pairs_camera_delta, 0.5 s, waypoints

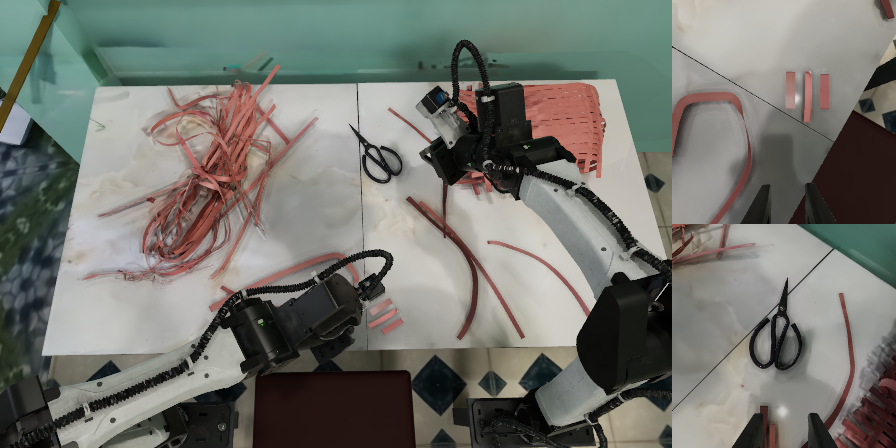R 169 -132 834, -44 -18 88, 75 -62 25, 27. L 10 155 771, 42 7 90, 52 79 -31, 21. Camera 888, 0 -36 -93

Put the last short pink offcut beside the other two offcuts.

R: position x=+0 y=+0 z=+0 rotation rx=+0.0 ry=-0.1 rz=+0.0 grip=+1 | L: position x=-20 y=+3 z=-10 rotation rx=-0.3 ry=-0.7 rz=+1.2 grip=-1
